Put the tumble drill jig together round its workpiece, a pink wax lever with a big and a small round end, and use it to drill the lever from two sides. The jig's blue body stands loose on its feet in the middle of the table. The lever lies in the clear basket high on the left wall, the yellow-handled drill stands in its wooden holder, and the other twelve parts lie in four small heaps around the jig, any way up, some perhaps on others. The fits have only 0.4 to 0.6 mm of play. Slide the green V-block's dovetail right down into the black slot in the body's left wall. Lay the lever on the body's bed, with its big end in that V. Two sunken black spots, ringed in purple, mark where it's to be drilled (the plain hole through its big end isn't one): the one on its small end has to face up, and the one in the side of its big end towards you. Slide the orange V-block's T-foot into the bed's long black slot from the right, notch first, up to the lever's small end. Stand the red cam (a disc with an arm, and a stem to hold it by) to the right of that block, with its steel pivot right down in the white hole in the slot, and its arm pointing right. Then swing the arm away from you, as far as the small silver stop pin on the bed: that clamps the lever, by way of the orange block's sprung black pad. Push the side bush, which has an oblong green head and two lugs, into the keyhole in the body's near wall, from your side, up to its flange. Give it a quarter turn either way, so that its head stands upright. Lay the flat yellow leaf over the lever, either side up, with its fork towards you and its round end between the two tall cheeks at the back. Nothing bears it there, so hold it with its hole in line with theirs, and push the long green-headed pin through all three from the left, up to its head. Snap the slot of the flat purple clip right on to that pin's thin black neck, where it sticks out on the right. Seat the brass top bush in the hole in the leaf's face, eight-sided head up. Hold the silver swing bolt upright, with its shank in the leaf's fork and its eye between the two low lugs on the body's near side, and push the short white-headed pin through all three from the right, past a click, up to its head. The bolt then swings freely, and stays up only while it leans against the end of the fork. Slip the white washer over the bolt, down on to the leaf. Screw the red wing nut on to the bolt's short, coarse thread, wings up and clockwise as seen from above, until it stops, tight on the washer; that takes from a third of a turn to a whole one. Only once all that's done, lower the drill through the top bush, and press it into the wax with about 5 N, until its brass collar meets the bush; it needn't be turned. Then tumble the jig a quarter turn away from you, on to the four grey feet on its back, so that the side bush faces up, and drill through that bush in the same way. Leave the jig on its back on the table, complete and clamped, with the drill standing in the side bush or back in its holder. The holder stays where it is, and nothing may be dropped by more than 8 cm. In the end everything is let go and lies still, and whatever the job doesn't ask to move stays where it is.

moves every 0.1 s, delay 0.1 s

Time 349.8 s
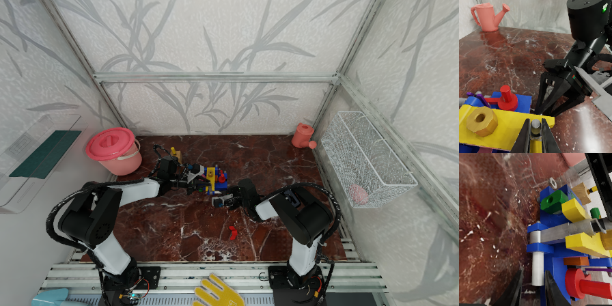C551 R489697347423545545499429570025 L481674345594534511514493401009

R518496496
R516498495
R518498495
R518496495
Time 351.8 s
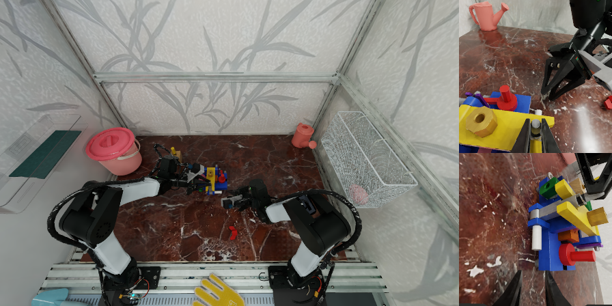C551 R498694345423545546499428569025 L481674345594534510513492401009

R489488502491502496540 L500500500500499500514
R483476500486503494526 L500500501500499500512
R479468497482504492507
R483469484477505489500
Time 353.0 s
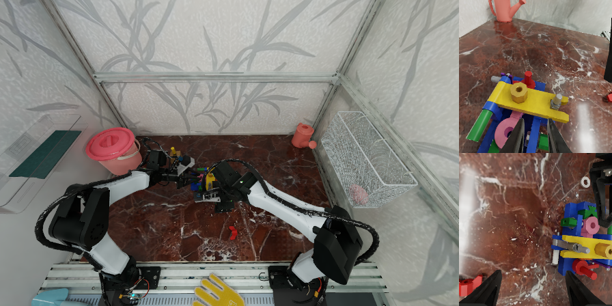C551 R486672323456588518488475596070 L469670353589542518526487404022

R544547445485511454500 L454524517473469534500
R541544460491509461500 L444536511472466536500
R535537472496507469500 L438546507471465538500
R529530479499505476500 L435554501473466537500
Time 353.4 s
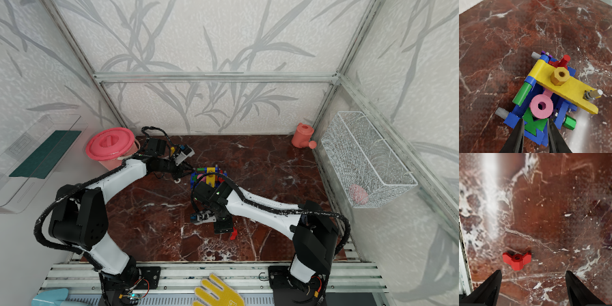C551 R494684307494600505488495599070 L460671363566569531554484418022

R525525483500504479500 L435554497475468535500
R518517489500503485500 L441544493480473531500
R513512493499502489500 L448533493485478527500
R511508495499502491500 L457522493489483522500
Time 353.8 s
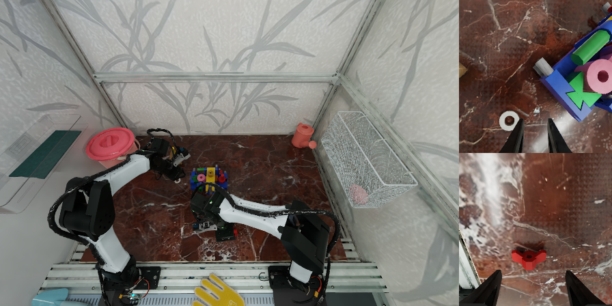C551 R499689302507600505490496599070 L446685365533590528579490439022

R510507495499501492500 L464516493491486519500
R509507495498500493500 L473512493493490513500
R509507495498500493500 L480509493494493509500
R508506495498500494500 L485507492495496507500
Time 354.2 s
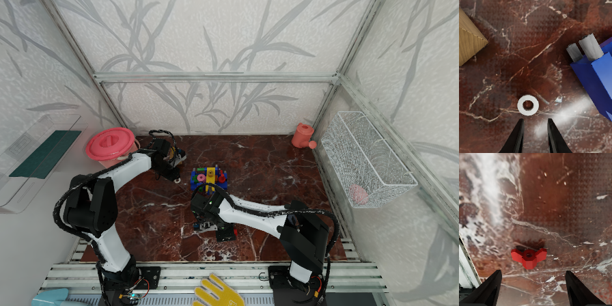C551 R500690302510599505492496600070 L439689366517595527586499448022

R506504496499500495500 L488506493495497505500
R503501498 L490505493496498505500
L491505493496498504500
L492504494496498503500
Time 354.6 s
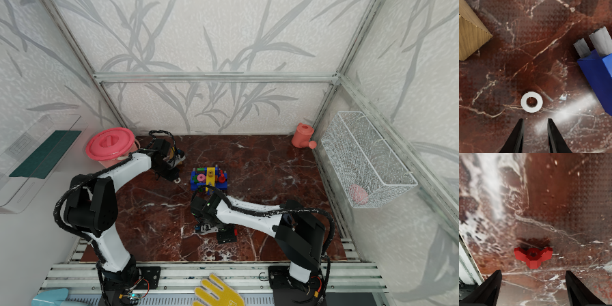C551 R502691301515599503491498600070 L437690365514596526587501450022

L494503495497499502500
L497502497
hold
hold
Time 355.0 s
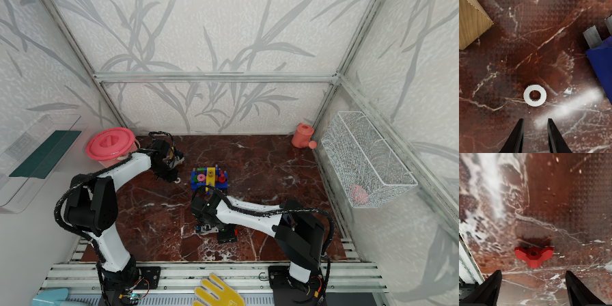C551 R502691301515599503491498600070 L435691364511597523587501451022

hold
hold
R500505501 L502504503500500500526
R501510501499500499500 L502508505499500500526
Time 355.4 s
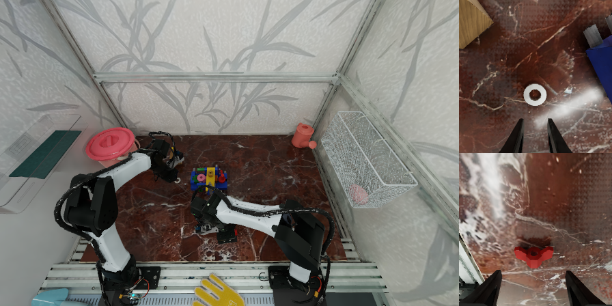C551 R502691301515599503491498600070 L435691364511597523587501451028

R502514501 L502512506499500500514
R503517500499499498500 L503513506
R504517501 L503512506
R502515502 L504511508
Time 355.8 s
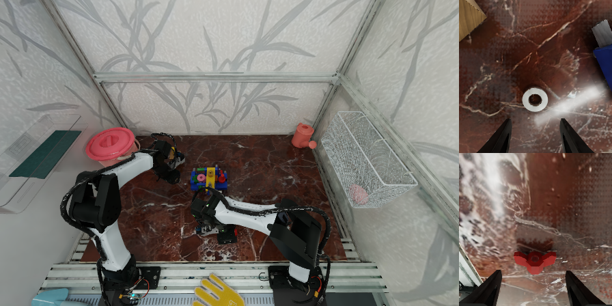C551 R502694301518598502491499600070 L435695365511597520587501451047

R501511502 L503508507
R501510502 L503509506
R501510502 L503509505
R502511502 L504510504
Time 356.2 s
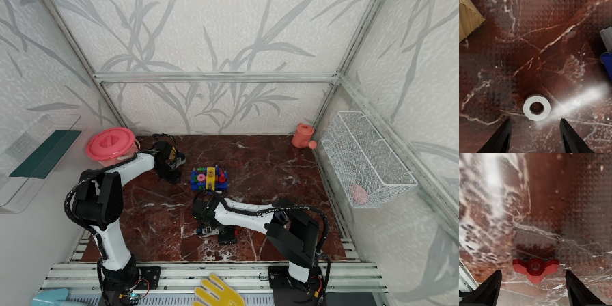C551 R503697300518598502491499600070 L435697366511597521587501451047

R502511502 L504511503
R502511502 L503512502
R502511502 L503512501
R501508502 L502511500
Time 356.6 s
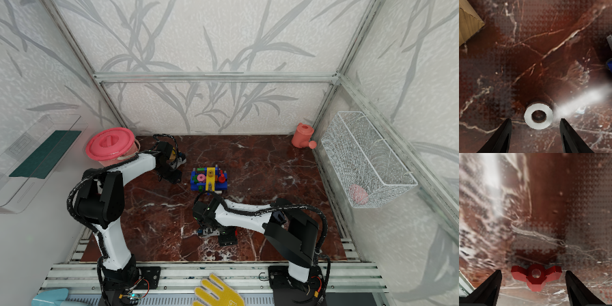C551 R503700300518598502491499600070 L436699368511597522587501452047

R501506502 L502509499
R501504502 L501508498
R502504502 L501507497
R502504501 L501507497
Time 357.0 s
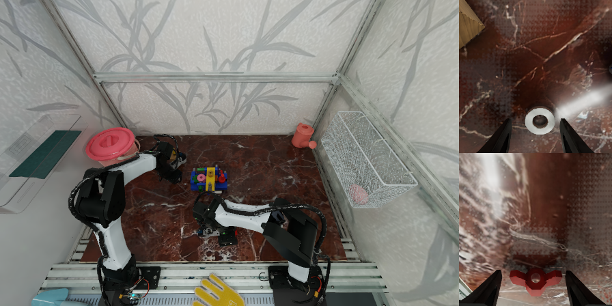C551 R503700300517598503491499600070 L436699368511597523588501452047

R503504501 L502507496
R502503501 L501506497
R501501502 L501504498
L501502499
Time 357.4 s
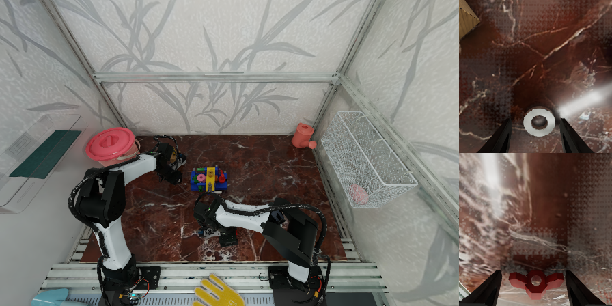C551 R504701301517598502490499600070 L436701368511597522588501452047

hold
hold
hold
hold
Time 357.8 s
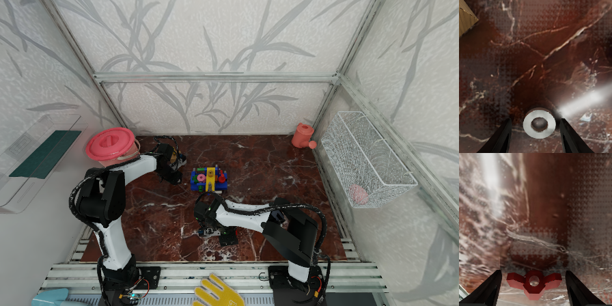C551 R504701301517598503490499599070 L436701368511597522588501452047

R500500499500500500473 L501500499499501500474
R500500499500500500473 L501500499499501500474
R500500499500501500486 L501500500499501500485
R500500500500501500491 L500500500499500500491
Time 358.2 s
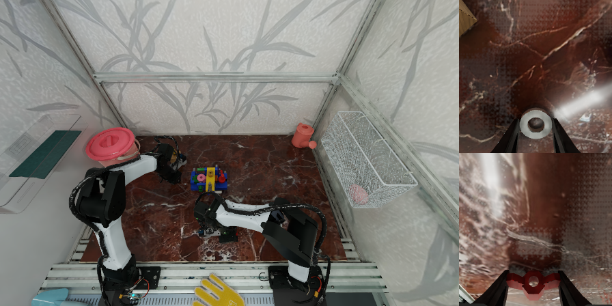C551 R504701301517598503490499599052 L436701368511597522588501452031

R500500500500500500491 L500500500499500500491
R500500500500500500492 L500499500499500500491
hold
R500499500
hold
R500500500
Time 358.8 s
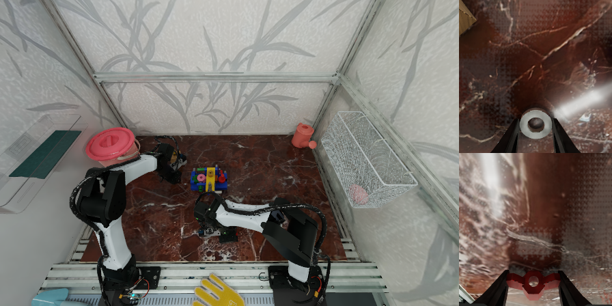C551 R504701301517598503490499599052 L436701367511597522588501452031

hold
hold
hold
hold
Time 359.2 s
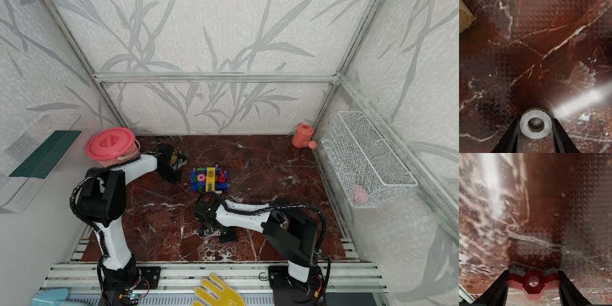C551 R504701301517598503490499599052 L436701367511597521588501452031

R498483501500502502490
R497466502500503504490
R487457513500511516490
R475453524500519528490
R468456533500524538490 L500484501
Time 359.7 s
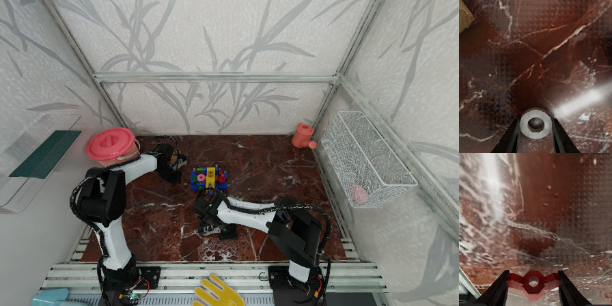C551 R503694304509600502498498600052 L436701367511597521588501452031

R462462538500525543490 L500469501
R459466542502522546490 L507454500
R460468544503520548490 L513444497
R465467548506517550490 L534443489
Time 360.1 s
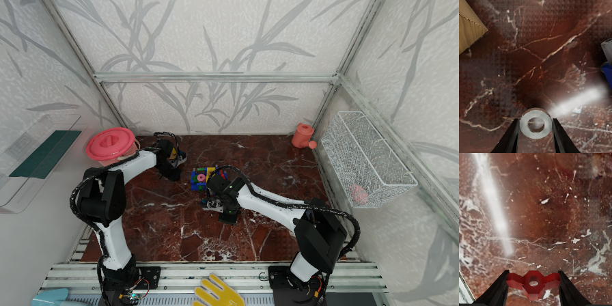C551 R497687315478597505523500597052 L437695368511597520587500451031

R468462552509516552490 L552445484
R475457554513512553490 L562451477502498499490
R480450555518510554490 L563456473501496499490
R488448550522505551490 L556457469501493500490
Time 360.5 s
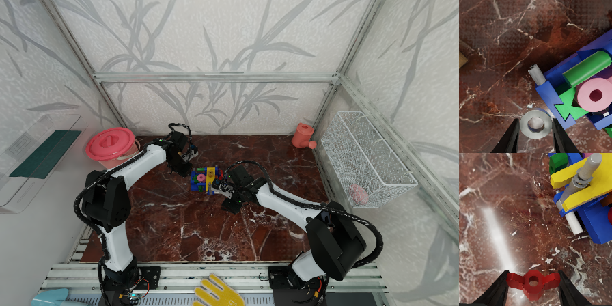C551 R495685329443580518543510590052 L456682364513597520585500447031

R494445544526502549490 L552455469502492500490
R498444534527499543490 L544459469503492499490
R502444525529497537490 L536465469502492500490
R502445516528495530490 L522479474502492500490
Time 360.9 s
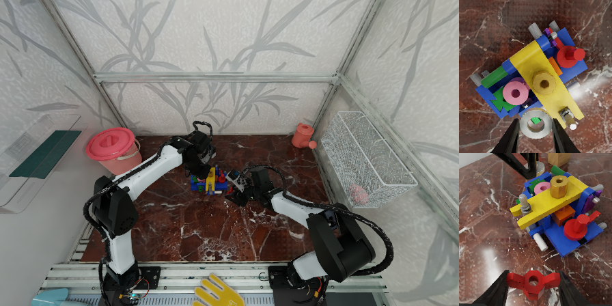C551 R498682340422551535549515586052 L476671354514597520585499447031

R503449510526494524490 L515488482503492500490
R501455505523494519490 L504500490503493500490
R501461502520494515490 L497506496503494500490
R499468500515494511490 L494503500504496499490
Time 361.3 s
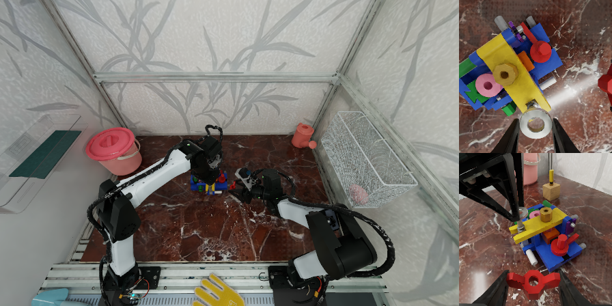C551 R501675344414529542546509588052 L483671347512598519587499450031

R497473500512495508490 L496494504506497498490
R496478500510496506490 L498487506507497497490
R496482500508497505490 L498485506507498497490
R497484500507497504490 L497486505506498498490
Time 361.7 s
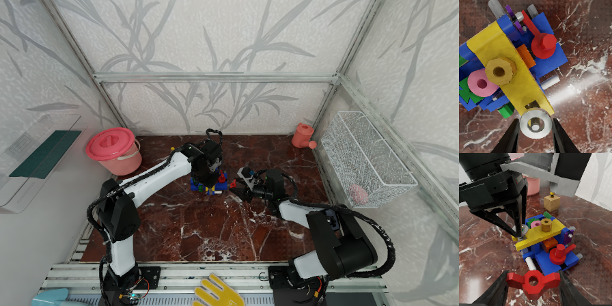C551 R501671344412522542544506589052 L482674346511598518588499452031

R497485500506497504490 L497487504506498498490
R497488500505498503490 L498489503505498499490
R498490500504499502490 L498493502503499499490
R499494501503500501490 L499499502
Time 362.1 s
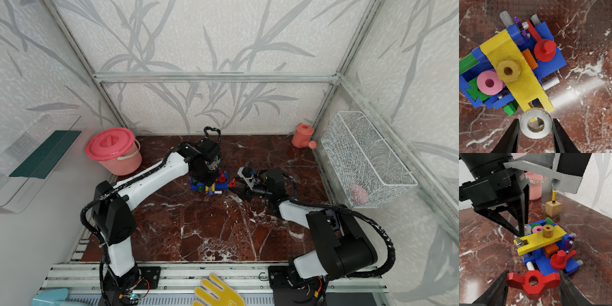C551 R501669344411518541542504591052 L482671347512597523588500453031

R500496500 L499503501
R500498500 L500503499
L500502499
hold
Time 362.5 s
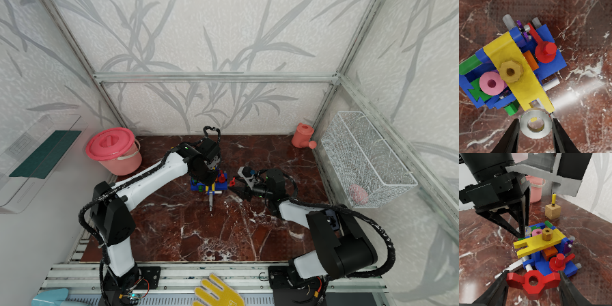C551 R500668344410517541542502591052 L482670347513596524588500453031

hold
hold
hold
hold
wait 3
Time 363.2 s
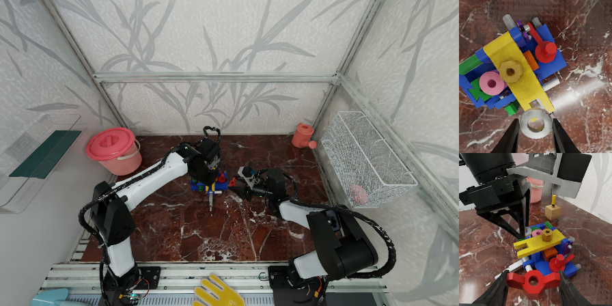C551 R500667344410517541542502591052 L482671347513596524588500453031

hold
R496511498498503499490 L486498502
R492520497497505497490 L471496504
R492519498498505498490 L472494504
R490523498498507497490 L467486505
R491527498498509496490 L467483503502502498490
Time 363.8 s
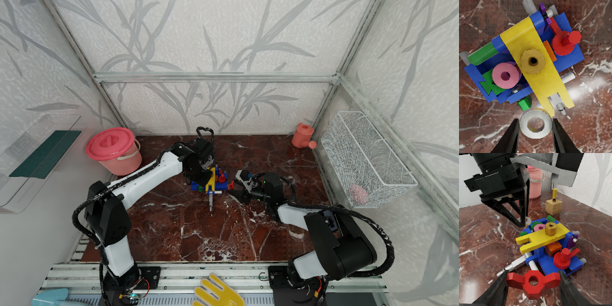C551 R499671342412520543545503589052 L474672349510597522589501455031

R489533495497511495490 L462485501501503499490
R491534494498513495490 L458486501
R494532495499514495490 L461489498501503500490
R497524498500513497490 L471492494500504500490
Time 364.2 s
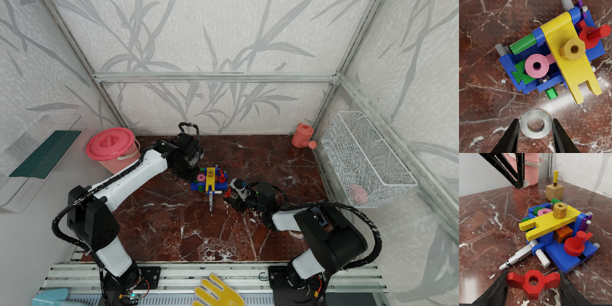C551 R495682337417527548551504586052 L461668351510597524590501456031

R499516501502512498490 L477493493500504499490
R500510502503511499490 L482493493500504499490
R500508501503510499490 L483494494499503499490
R500505502502507499490 L489494495
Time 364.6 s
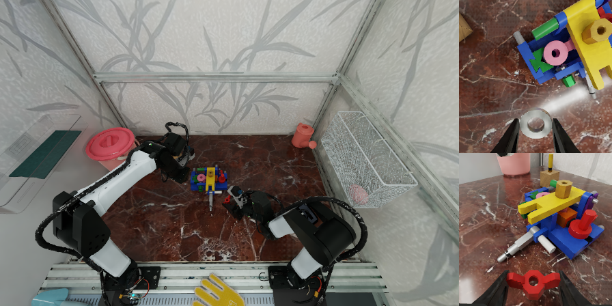C551 R495689334423531555559503581052 L453667350510597524589502455031

R501505502502506500490 L491495495
R501505501502506500490 L492496494
R500507498501505499490 L490495494
R500506498501504499490 L491494494
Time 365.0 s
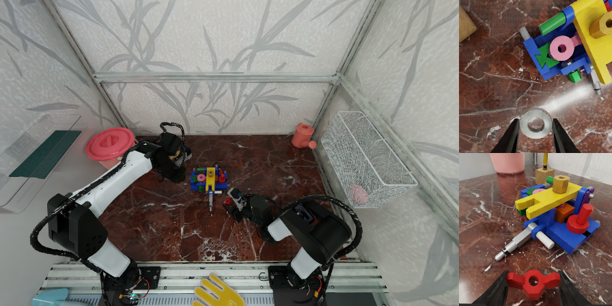C551 R495691333426532559563501578052 L450667349510597524589502455031

R500505499501504500490 L494495495
R501507499501505499490 L497496495
R500507498500504499490 L499497495
R500504500501503500490 L499497496
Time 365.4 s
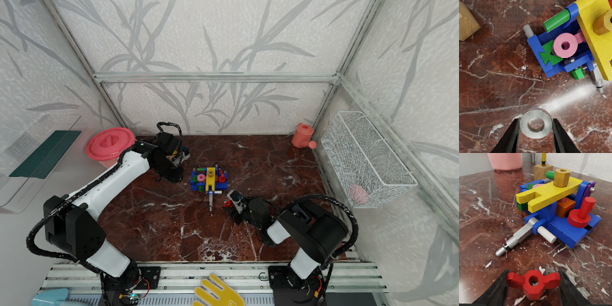C551 R496693332428533561565500576052 L449666349510597524589502454031

R500502502 L499496496
R499501502 L499496496
R499501502 L499496497
R498501501 L499497498
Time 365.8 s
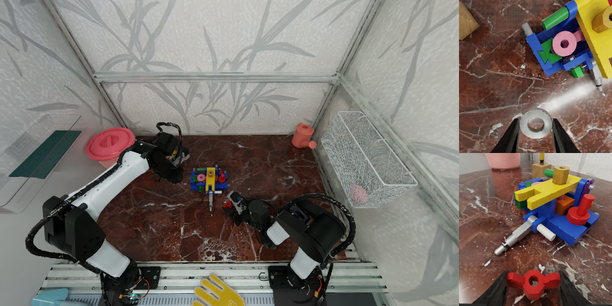C551 R496693332429533563566500575052 L448666348511597523589501454031

R498501501
R498501501
hold
hold
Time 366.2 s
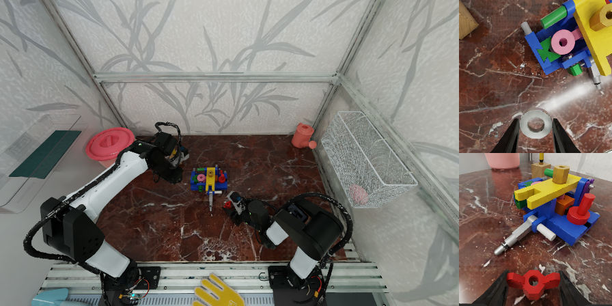C551 R496693332430533563567499575052 L448665348512597523588500453031

hold
hold
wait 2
R499503500
R499506501
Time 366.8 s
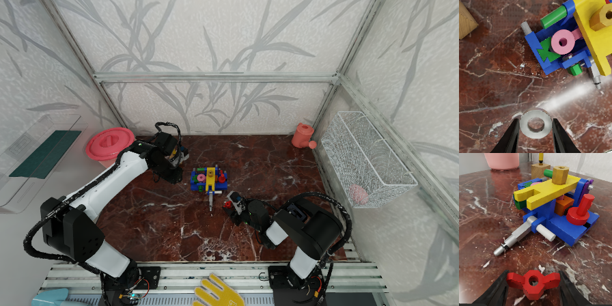C551 R496693332430532563567499574052 L448665348512597523588500453031

R499508501
R499505501
R499502502
R499502502
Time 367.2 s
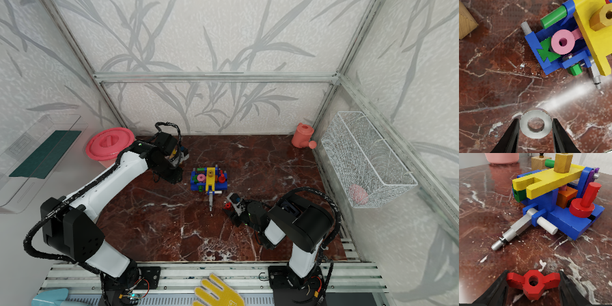C551 R496697332430534563567500574052 L448665348512597523588500453031

R499502502
hold
hold
hold
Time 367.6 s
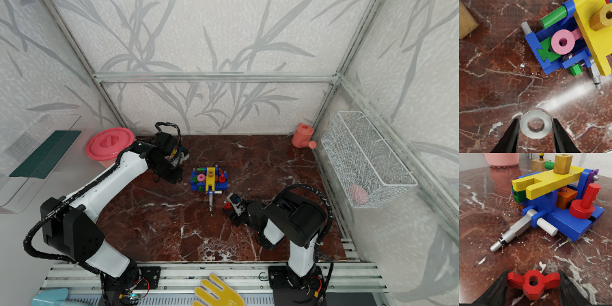C551 R495697332430532563567499574052 L448665348512597523588500453031

hold
R500501500500500500514
R500501500500500500514
R500501500499500500510
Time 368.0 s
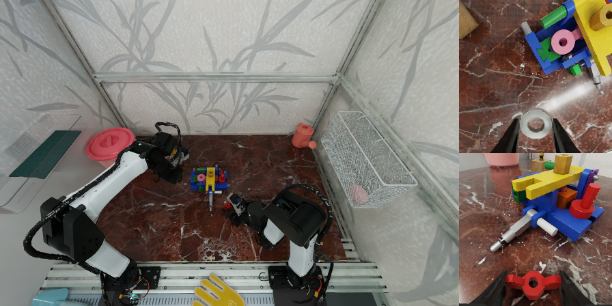C551 R495697332430532563567499574060 L448665348512597523588500453031

hold
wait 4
R502498499499500499500
R504496498499500498500
R506494497498500497500
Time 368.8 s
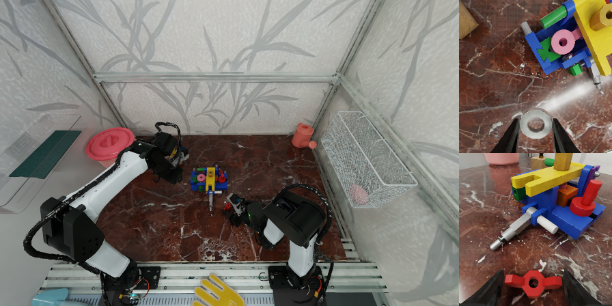C551 R495698332430533563567500574065 L448665348512597523588500453031

R508495495497500496500
R511499492495500494500
R514503488493500493500
R517507485492500492500
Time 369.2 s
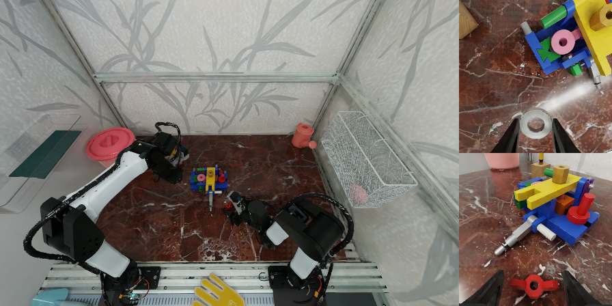C551 R496693332430533563567500574065 L448665348512597523588500453031

R519510483491500491500
R518513483490500491500
R517513483490500491500
R511511488489501492500
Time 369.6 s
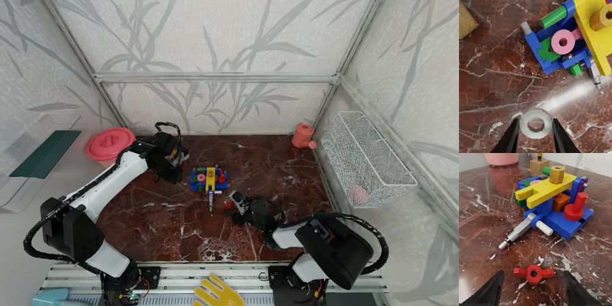C551 R499690329432538562568501574065 L448665348512597523588500453031

R507508492488503492500
R501502497487505493500
R497494503488507495500
R494490502488508496500
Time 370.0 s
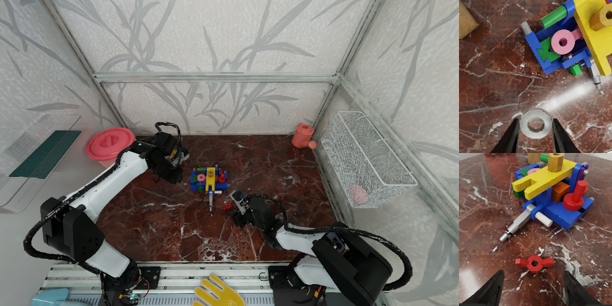C551 R500689328435547560570504572065 L448665348512597523588500453031

R496491500487510495500
R497494498485513494500
R497494498484516493500
R496498498484519493500
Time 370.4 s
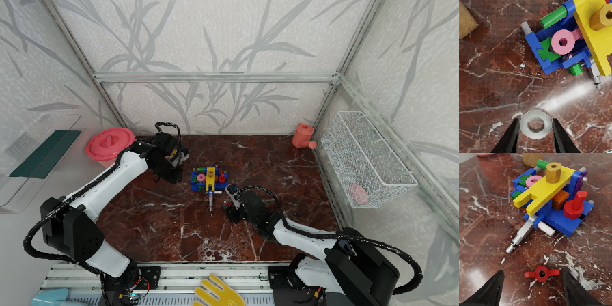C551 R496684329441554560575510565065 L448665348512597523588500453031

R496501497484521492500
R497508497486523490500
R498512496487525489500
R498513496490525489500
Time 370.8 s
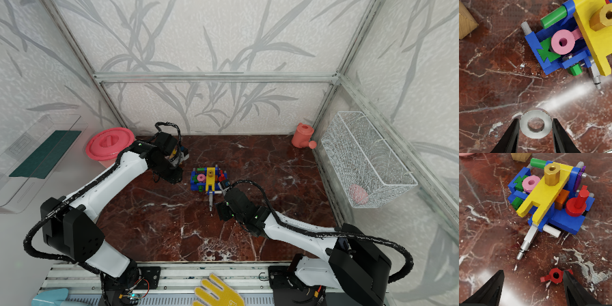C551 R490680328453564561585514551065 L448665348512597523588500453031

R498511497493525490500
R498509497497525490500
R498509497500524491500
R498509496503522492500
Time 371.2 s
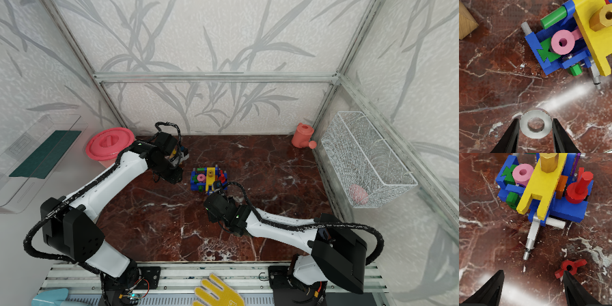C551 R484683326470572563594511532065 L448665348512597523588500453031

R500510497505521492500
R500511497507519493500
R499511498508517494500
R501513498508514495500
